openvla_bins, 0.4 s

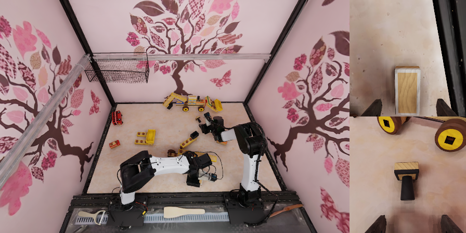R 219 57 1070, -37 -25 89, 89 -36 27, 59. L 122 357 801, 25 65 71, -23 76 -61, 59. Camera 887, 0 -63 -77

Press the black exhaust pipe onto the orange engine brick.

125 127 135 128 127 129 165 128 128 128 128 128 128 163
